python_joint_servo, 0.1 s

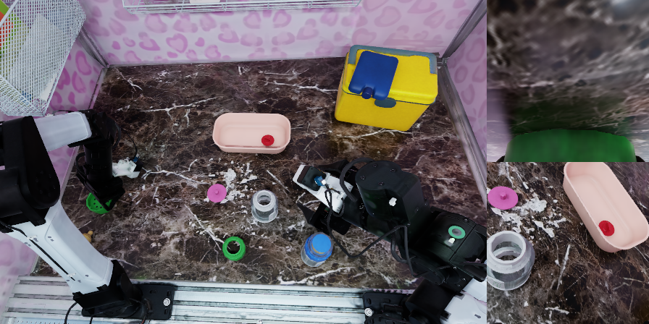R joints 45 49 32 -18 0 -22, 210 -96 172, 57 56 -60, 81 -51 29, 81. L joints 15 113 67 -61 -24 51, 240 436 19, -38 33 -87, -65 -76 -1, 68. Camera -4 -8 699, 46 9 -88, 4 -100 -8
right.servo_j([0.782, 0.864, 0.561, -0.322, 0.002, -0.376])
right.gripper.move(0.081)
left.servo_j([0.255, 1.972, 1.162, -1.063, -0.421, 0.891])
left.gripper.move(0.068)

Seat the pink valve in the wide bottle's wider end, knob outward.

right.gripper.move(0.080)
left.gripper.move(0.083)
